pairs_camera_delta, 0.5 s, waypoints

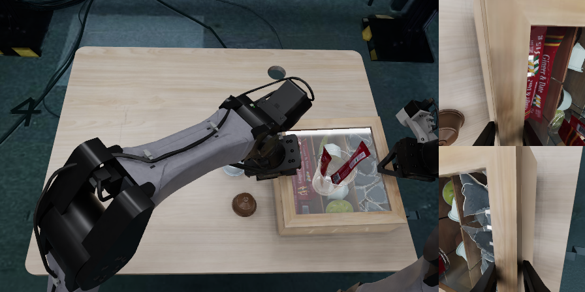R 341 44 693, -37 25 90, 93 15 34, 30. L 128 50 698, 41 38 83, 91 -19 -36, 30. Camera 727, 3 -47 -88

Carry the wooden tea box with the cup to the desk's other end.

R: position x=-6 y=+22 z=+19 rotation rx=-5.1 ry=-4.4 rz=+3.9 grip=-10 | L: position x=-1 y=+8 z=+14 rotation rx=+2.2 ry=-1.5 rz=+1.0 grip=-11
